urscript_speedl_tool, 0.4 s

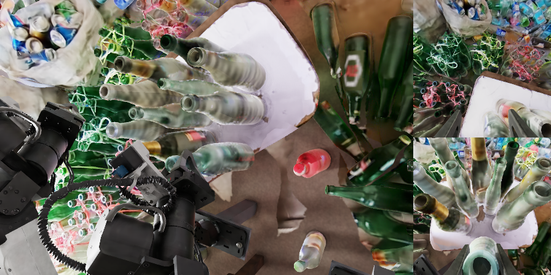R -299 424 -61, -39 67 63, 86 1 51, 30. L -549 384 12, -55 71 44, 64 1 77, 55. Camera 694, -50 86 -4, 86 50 0

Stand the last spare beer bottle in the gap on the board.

speedl(in_tool([0.007, -0.009, 0.025, 0.02, 0.01, -0.04]), a=5) # right
rq_move(188) # right
speedl(in_tool([0.001, 0.000, -0.001, 0.00, 0.00, 0.00]), a=5) # left
rq_move(103) # left
